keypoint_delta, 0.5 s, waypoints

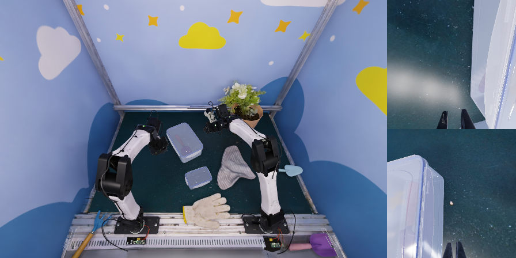R 82 764 625, -57 75 34, 79 39 47, 0. L -153 777 477, 26 95 18, 85 -32 43, 11. Camera 876, 1 77 64, 100 -1 0

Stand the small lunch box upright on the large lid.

R538474425496497495495498496 L509509466530483513505495529
